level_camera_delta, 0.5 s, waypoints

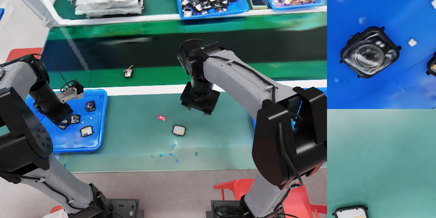R 84 608 311, 2 100 0, 91 -2 -42, 48. L -380 633 294, -5 99 -11, 82 -2 -58, 44. Camera 702, -4 89 46, 100 5 0

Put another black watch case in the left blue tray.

R393514511499495502499 L459552488493501504494
